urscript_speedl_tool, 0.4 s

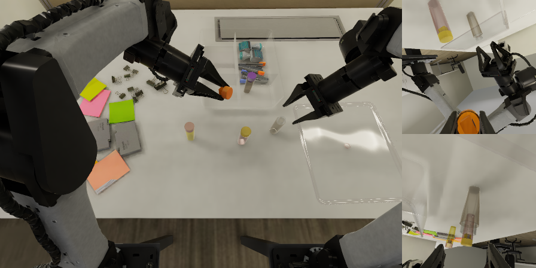R 229 439 259, -51 86 -6, 37 15 -92, 48. L 41 351 260, 86 43 -26, 42 -33 85, 25. Camera 541, -1 91 41, 100 1 0

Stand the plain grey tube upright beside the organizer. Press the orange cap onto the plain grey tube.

speedl(in_tool([-0.095, -0.049, -0.064, 0.68, 0.26, -0.59]), a=5) # right
rq_move(120) # right
speedl(in_tool([0.000, 0.000, 0.000, 0.00, 0.00, 0.00]), a=5) # left
rq_move(255) # left
